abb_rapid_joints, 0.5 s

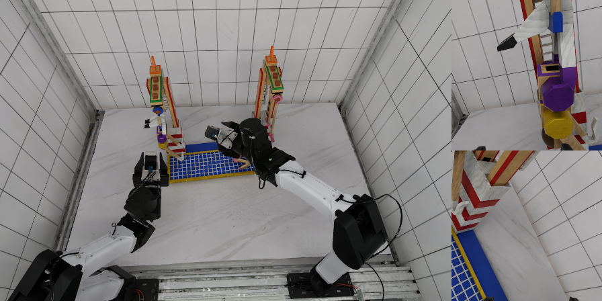R joints 35 94 73 -1 -1 -44, 424 -9 254, 75 55 -37, 63 -43 64, 51. L joints -30 69 22 52 -35 14, 351 211 232, 100 8 5, 8 -98 -20, 47. Camera -99 -2 933, 55 -2 -83, -4 -100 0
T_ROB_R: MoveAbsJ [34.6,94.0,73.5,-0.9,-1.4,-44.3], vmax, fine, tool0;
T_ROB_R: g_MoveTo 50.7;
T_ROB_L: MoveAbsJ [-29.7,69.5,21.6,51.7,-34.6,13.7], vmax, fine, tool0;
T_ROB_L: g_MoveTo 46.9;

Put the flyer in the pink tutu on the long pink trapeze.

T_ROB_R: MoveAbsJ [39.5,94.3,73.9,-8.7,19.8,-19.9], vmax, fine, tool0;
T_ROB_R: g_MoveTo 40.0;
T_ROB_L: MoveAbsJ [-30.2,69.0,21.5,47.7,-35.0,13.8], vmax, fine, tool0;
T_ROB_L: g_MoveTo 47.8;
